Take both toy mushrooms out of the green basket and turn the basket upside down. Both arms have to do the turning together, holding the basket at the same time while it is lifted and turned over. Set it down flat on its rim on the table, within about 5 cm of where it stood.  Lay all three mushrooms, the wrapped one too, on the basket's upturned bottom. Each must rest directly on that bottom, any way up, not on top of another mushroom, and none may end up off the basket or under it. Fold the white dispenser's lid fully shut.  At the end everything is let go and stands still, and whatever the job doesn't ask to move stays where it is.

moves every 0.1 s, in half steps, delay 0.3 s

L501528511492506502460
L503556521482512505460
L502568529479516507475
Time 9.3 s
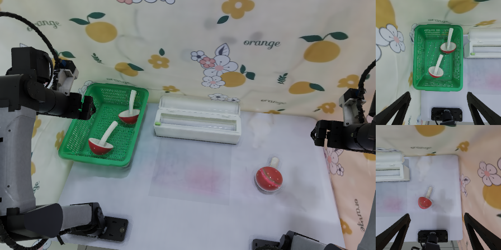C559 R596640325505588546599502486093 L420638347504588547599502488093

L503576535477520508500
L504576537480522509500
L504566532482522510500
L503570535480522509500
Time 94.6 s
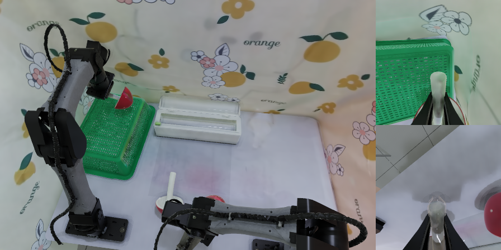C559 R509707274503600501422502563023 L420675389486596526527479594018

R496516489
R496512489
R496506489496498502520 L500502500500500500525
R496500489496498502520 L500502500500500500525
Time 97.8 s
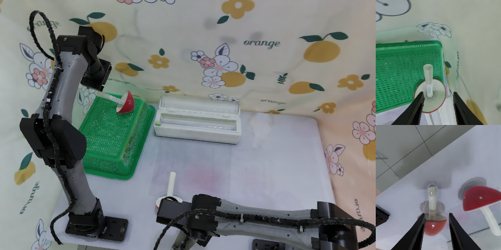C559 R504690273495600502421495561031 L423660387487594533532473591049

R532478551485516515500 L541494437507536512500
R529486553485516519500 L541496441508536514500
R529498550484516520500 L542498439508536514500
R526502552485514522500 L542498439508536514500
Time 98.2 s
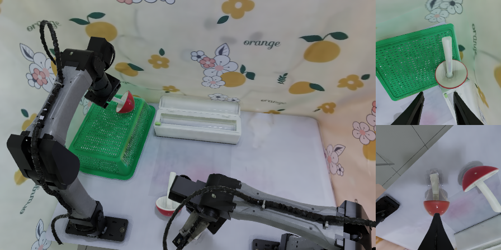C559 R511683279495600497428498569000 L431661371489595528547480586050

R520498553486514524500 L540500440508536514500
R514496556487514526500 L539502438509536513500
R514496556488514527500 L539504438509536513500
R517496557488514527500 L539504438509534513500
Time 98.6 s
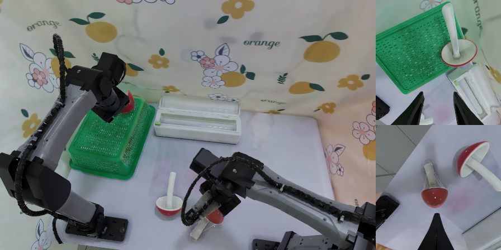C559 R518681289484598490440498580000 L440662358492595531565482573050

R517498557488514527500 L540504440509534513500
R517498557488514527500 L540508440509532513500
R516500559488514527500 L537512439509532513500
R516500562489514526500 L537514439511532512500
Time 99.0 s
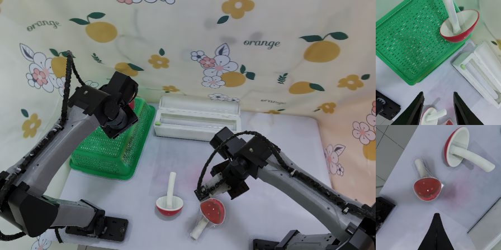C559 R523680299471595487452497588000 L448664345494594535579483559050

R516498567490514528500 L536514440512530509500
R516492571494514531500 L538512441512528509500
R516490576497516531500 L539512442514526508500
R518490575499516532500 L539514442514524508500
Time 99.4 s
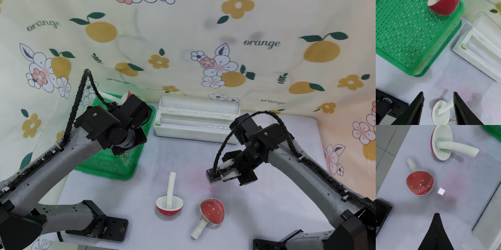C559 R529680307460590485463500593000 L456667333497593537591487540050

R518488575499516532500 L536516441513522507500
R520488578502516533500 L537516443515522506500
R520488583504516532500 L537516443515522506500
R522490582504516532500 L537518443514522504500
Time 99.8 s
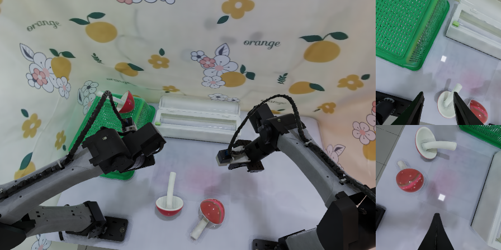C559 R534679317447584487475500597000 L464671321502592540597489520050

R512492560504510525500 L524508469513512502500
R512492560507510526500 L524512469513512502500
R516490564510512527500 L532516462514516504500
R524490578509518529500 L540526444515524506500
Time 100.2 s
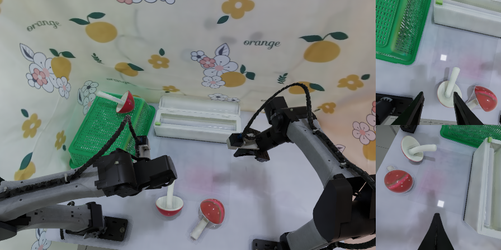C559 R539679328436576493487498599000 L471674309506590542600492502050

R522494565508514523500 L528518464511514503500
R519492565511514524500 L528518469512514500500
R519490569512514526500 L533518464513516500500
R526490581512518530500 L544528447517524502500
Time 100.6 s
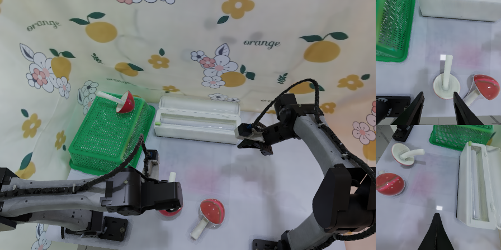C559 R543678336428569500496496600000 L476678300511589544599494489050

R524494569508516523500 L534522461514516501500
R523494567509516525500 L534520466513516500500
R525490571507516526500 L536520462514518497500
R531490583509520529500 L542528448516524500500
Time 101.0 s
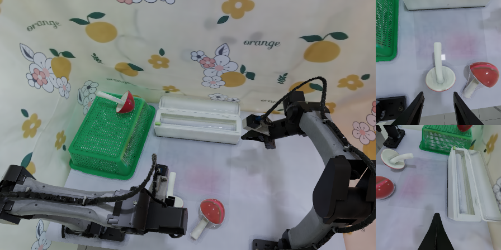C559 R546677343422563507503492600000 L481681292515588545597495478050

R528494569506518524500 L534524461513518500500
R527494570507518526500 L537522464513518500500
R527490579508518527500 L540520460514520497500
R533492594509520529500 L546528446515526499500
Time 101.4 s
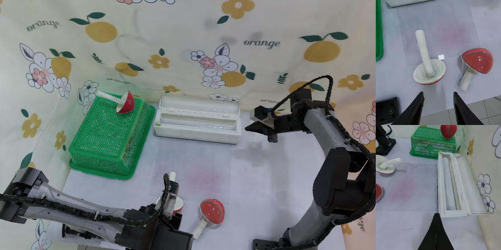C559 R550676352418554516512490599000 L486686284520587546594496465050

R530494577508518523500 L539518458512522498500
R523496581509514520500 L542516459512522498500
R519496590508512519500 L548516454514526497500
R522504604508512519500 L555522438517532498500
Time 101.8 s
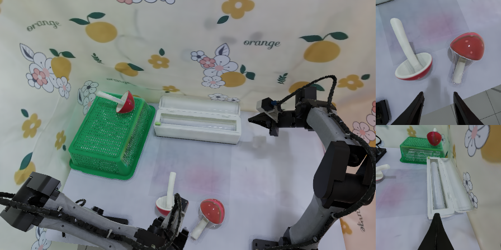C559 R554676362414544526524490597000 L492692274526585545588498453050

R519506581505508513500 L548512454513524495500
R514526568503506510500 L537496475511514494500
R509544563504504507500 L525486496508506493500
R506566570504502507500 L519484501509504495500
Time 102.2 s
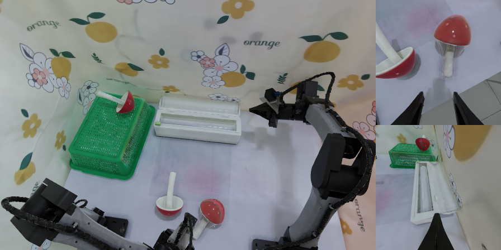C559 R556676373413538532530490595000 L497697266530584545582501442050

R504558553 L514488504508504498500
R502560546505500504500 L512490505508504498500
R500560541508500502500 L509492504506502499500
R497570545508498502500 L506496503
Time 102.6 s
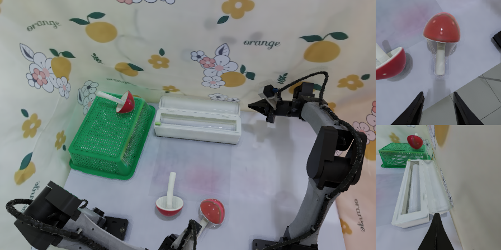C559 R558683381413536534533492594000 L499697263534583544580500439050

R495566537506498503500
R495560532505498502500
R496548530508498502500
R496542530508498502500 L496500502
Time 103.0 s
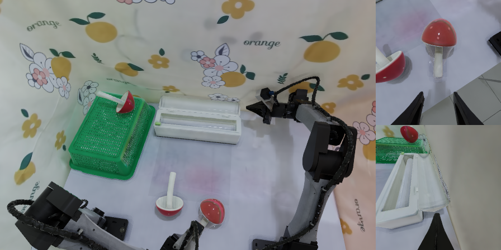C559 R558693386413535534534493594000 L501696264535582546579501438050

R496542527507500501500
R495540521
R495534521
R496534518
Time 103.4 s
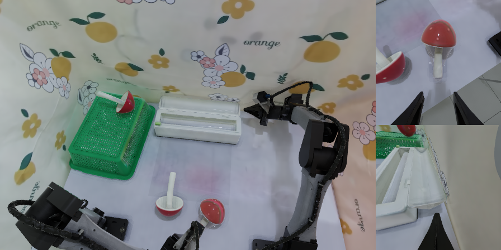C559 R558700389413535534533492594000 L501696264535581546579501438050

R498536517
R498536517
R499534519
R498528517
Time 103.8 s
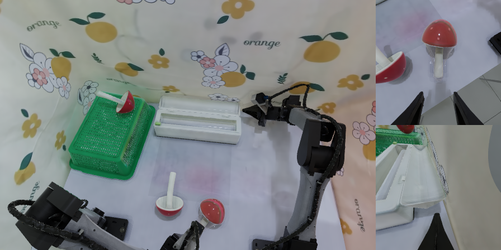C559 R557703390413535534534491594000 L501696264535581546579502438050

R497522515
R498518513
R498518513
R499518510
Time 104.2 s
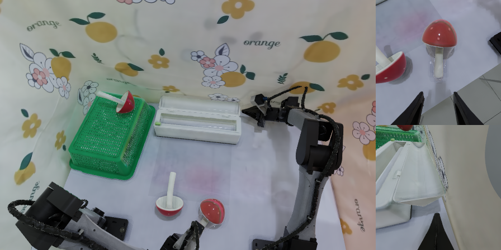C559 R557705391413535535534491594000 L501696264535581546579502438050

R499518510
R498516508
R498510505
R499502503
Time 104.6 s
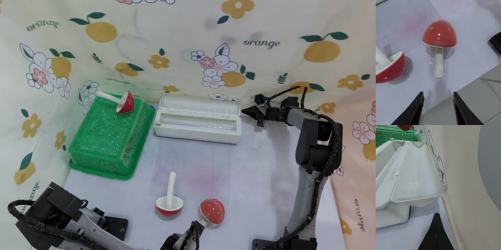C559 R557706391413534535534490594000 L501696264535581546579502438050

hold
hold
hold
hold
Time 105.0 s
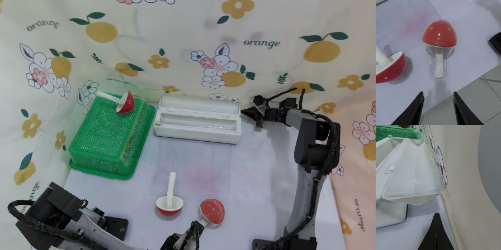C559 R557708392413534535533490594000 L501696264535581546579502438050

R491506500 L508510511489504508500
R481516503 L517518523477506517500
R472516504 L526538531473508522500
R468520499 L529550525474512519500
R473522496 L531554511475516513500
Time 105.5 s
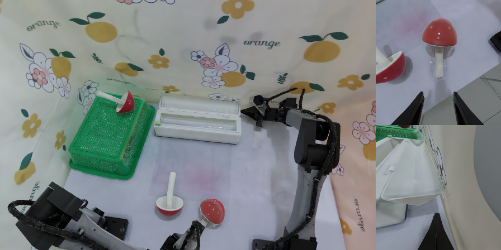C559 R557708392413534535533489594000 L501697265533583545579503438050

R480524497 L526558502484514509500
R487520498 L519556501489512506500
R492520498 L513552500495510503500
R493522495495502498500 L510548501496506502500
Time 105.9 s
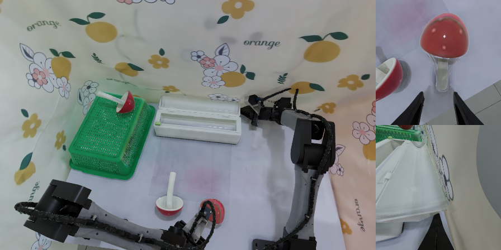C559 R552708393412533534532488594000 L504701271525590536579503438050

R492520493 L509540504
R492520493 L507536505
R489520492 L506534506
R489520492 L505536504
